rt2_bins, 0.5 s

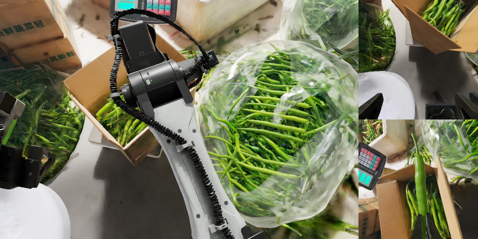R 456 73 463, 65 -7 -75, -64 -58 -50, 6. L 216 308 491, 45 -3 -89, 1 -100 3, 94. Camera 140 -4 932, 42 8 -90, 19 -98 0

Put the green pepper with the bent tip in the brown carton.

0 143 192 61 113 136 167 247 128 128 128 128 128 128 0
